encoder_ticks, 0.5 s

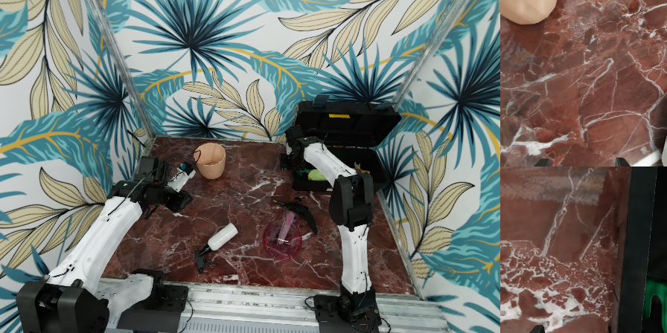R joints 20 129 115 -52 4 13, 509 -137 86, 37 6 -93, 11 -99 -2, 54. L joints -3 63 54 -49 15 23, 275 244 173, 48 -29 -83, -51 -86 1, 42. Camera -101 20 817, 64 1 -77, 6 -100 3
2272,3521,3351,1458,2098,2192,54,2013,2766,2664,1490,2222,2307,42

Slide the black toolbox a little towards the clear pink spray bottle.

2251,3513,3350,1453,2123,2188,57,2005,2767,2662,1497,2219,2303,37
